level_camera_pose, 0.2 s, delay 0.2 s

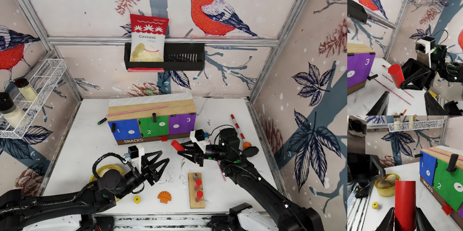R 41 636 345, -97 16 18, 20 9 98, 27. L -31 604 295, 79 -13 60, 51 -39 -76, 46. Camera 883, 1 77 63, 100 -2 0
R510659336403516518520509598027 L492651324579487560551461424046

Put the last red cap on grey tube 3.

R509650333402505519519501598000 L494646326580480557548463420047
